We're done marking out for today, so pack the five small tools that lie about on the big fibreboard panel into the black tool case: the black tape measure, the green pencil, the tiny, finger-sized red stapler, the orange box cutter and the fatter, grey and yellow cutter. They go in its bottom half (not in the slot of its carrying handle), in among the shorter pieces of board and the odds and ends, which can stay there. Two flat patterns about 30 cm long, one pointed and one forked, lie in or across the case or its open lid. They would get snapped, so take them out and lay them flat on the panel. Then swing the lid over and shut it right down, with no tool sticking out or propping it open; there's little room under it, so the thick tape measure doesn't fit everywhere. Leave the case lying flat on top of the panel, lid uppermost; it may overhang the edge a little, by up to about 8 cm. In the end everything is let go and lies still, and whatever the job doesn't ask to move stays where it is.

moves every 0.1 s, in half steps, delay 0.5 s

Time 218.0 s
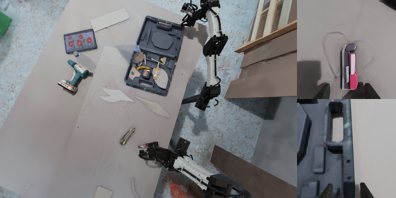C585 R561717419435575515531508595037 L492728186438578497497501600045

L479498501502502508500
L486498502
L489500501
L491500500
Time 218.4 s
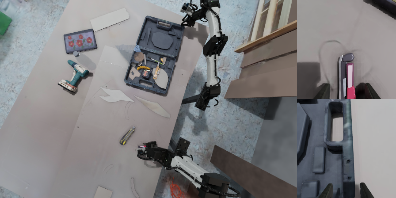C585 R561717419435575515531508595037 L488728186436577498497499600045

L491500500
L493500499
L496500500
hold
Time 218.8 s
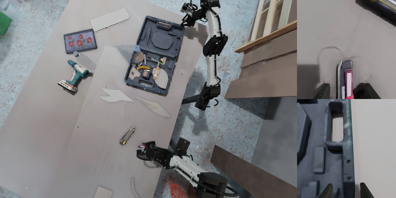C585 R561717419435575515531508595037 L487728186434575499497499600045

hold
hold
L500500500500500500460
L500500500500500500460
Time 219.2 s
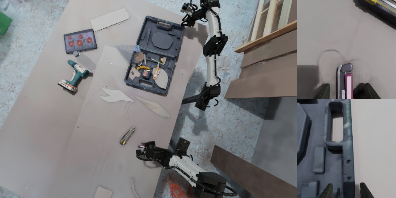C585 R561717419435575515531508595037 L485728186433574499498499600045

L500500500500500500478
L502500499499500498479
L502500499499500498479
L499500498500500500479
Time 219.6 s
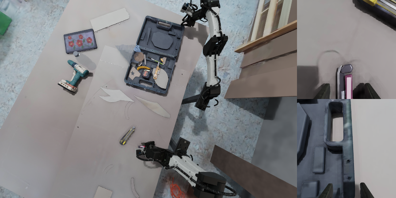C585 R561717419435575515531508595037 L485728186433574500498499600022

hold
hold
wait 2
L502460499
L502420499
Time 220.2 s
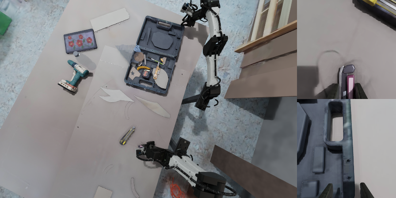C585 R561717419436575515531507595037 L485728186433574500498498600022

L498388514500502500490
L492376530500506500490
L505422553497510493490
L515466568496514486490
L513484574495512489490
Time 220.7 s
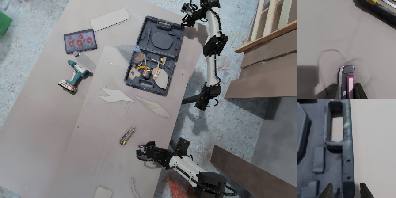C585 R561717419436575515531507595037 L486727186433575500498499600022

L501486548497502493490
L489476552498500501490
L482474560500502504490
L480476578501506506490
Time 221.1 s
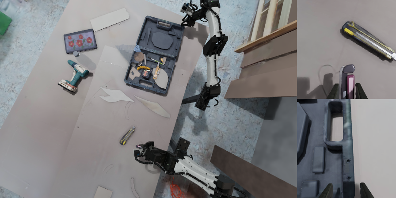C585 R561717419436575515531507595037 L484709196432572508509497600022

L478474561502502508490
L472468567505502511490
L465462576507504514490
L463460595507508514490
